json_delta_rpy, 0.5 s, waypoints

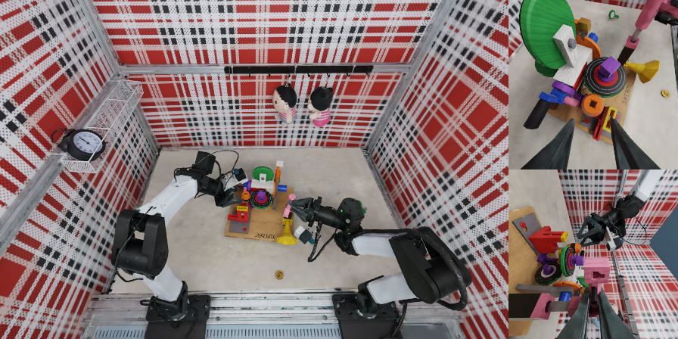R 279 -75 207, 39 92 1, -1 -1 100, 13. L 343 116 168, 18 -69 -70, -97 -26 0, 52. Camera -126 56 880, 64 0 -77, -1 -100 0

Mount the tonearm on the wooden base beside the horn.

{"right": {"position": {"x": 0.0, "y": 0.0, "z": -6.0}, "rotation": {"roll": -0.5, "pitch": 0.7, "yaw": 0.4}, "grip": 0.00}, "left": {"position": {"x": -0.1, "y": -0.2, "z": 0.2}, "rotation": {"roll": -0.7, "pitch": -0.3, "yaw": -0.2}}}
